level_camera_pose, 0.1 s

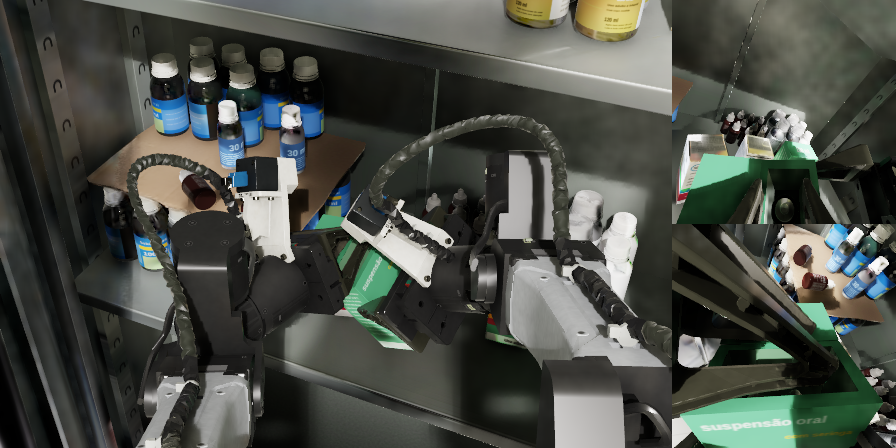R 52 536 600, -57 54 62, 49 -38 78, 79. L 13 499 617, 66 4 75, 67 -48 -56, 30. Camera 709, 0 62 79, 100 0 0
R513634400443554562549462578079 L503625404566504575567452444030

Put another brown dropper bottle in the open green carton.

R513634400444554563550462578071 L497622400571507570564452440030
